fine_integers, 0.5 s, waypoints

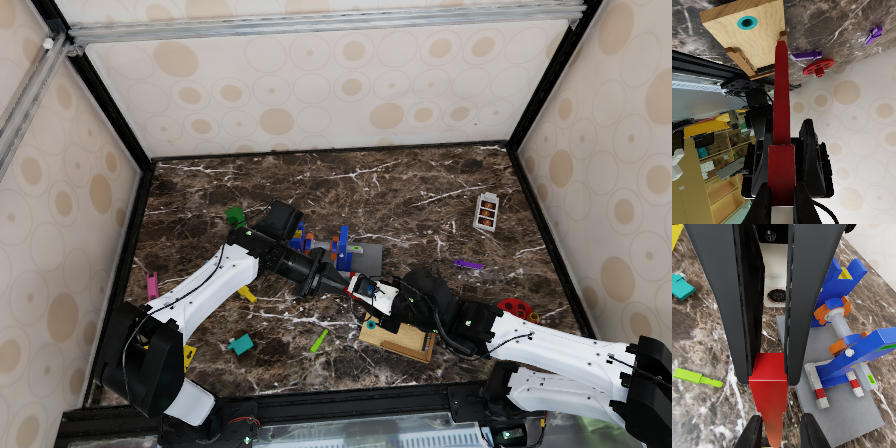R 202 -31 153, 50 68 -53, 86 -43 26, 23. L 206 9 188, -27 -83 -48, 86 -43 26, 15. Camera -113 46 927, 54 -4 -84, -7 -100 0
20244,-3137,15326,-20427,-14765,-13223,2307,20578,899,18817,19765,10232,-9344,1516

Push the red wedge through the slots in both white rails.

18593,-4982,16588,-20367,-14800,-13141,2386,20577,772,19007,19610,10245,-9557,0
